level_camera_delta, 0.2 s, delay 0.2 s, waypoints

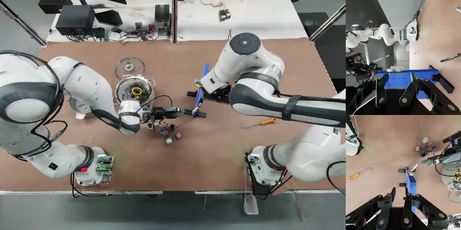R 188 608 336, 3 99 13, -98 0 20, 30. L 52 739 289, 100 2 4, -2 100 3, 68. Camera 935, -1 94 35, 100 1 0

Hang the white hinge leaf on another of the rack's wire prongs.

R500500500500500500499 L495491501498497498501
